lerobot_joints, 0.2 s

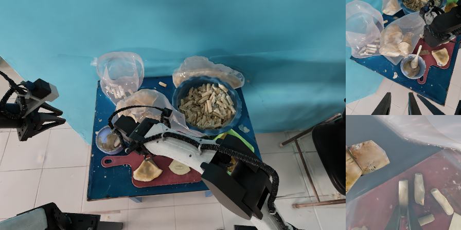R joints 59 130 98 -53 25 78, 289 38 25, 39 -16 -91, -34 -94 2, 11. L joints 23 76 72 -78 44 78, 260 296 237, 37 -59 -72, -85 -53 0, 24. Camera 29 -20 735, 46 3 -89, 6 -100 0
{"right_j1.pos": 59.1, "right_j2.pos": 130.4, "right_j3.pos": 97.8, "right_j4.pos": -53.2, "right_j5.pos": 24.9, "right_j6.pos": 77.9, "right_grip.pos": 12, "left_j1.pos": 23.4, "left_j2.pos": 76.1, "left_j3.pos": 72.2, "left_j4.pos": -78.0, "left_j5.pos": 43.9, "left_j6.pos": 78.4, "left_grip.pos": 25}

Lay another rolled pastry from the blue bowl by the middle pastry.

{"right_j1.pos": 59.2, "right_j2.pos": 130.5, "right_j3.pos": 98.2, "right_j4.pos": -53.6, "right_j5.pos": 24.9, "right_j6.pos": 78.0, "right_grip.pos": 18, "left_j1.pos": 23.4, "left_j2.pos": 76.1, "left_j3.pos": 72.2, "left_j4.pos": -78.0, "left_j5.pos": 43.9, "left_j6.pos": 78.4, "left_grip.pos": 26}
